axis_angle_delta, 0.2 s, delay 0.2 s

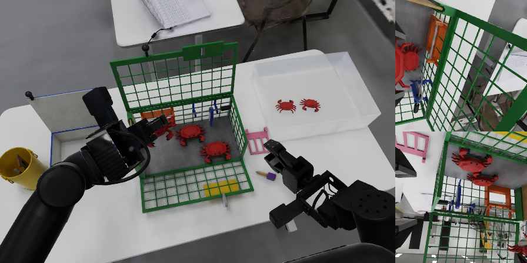R 417 -202 150, 90 34 -29, 25 15 96, 54. L 536 80 210, 60 -45 -66, -4 -84 54, 64. Camera 153 62 863, 46 -11 -88, -24 -97 0

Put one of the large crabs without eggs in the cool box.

right rotation: -0.93 0.08 -0.37 0.1
left position: 0.4 1.5 -0.5; rotation: 1.00 -0.05 0.05 2.1; gripper: 5.7
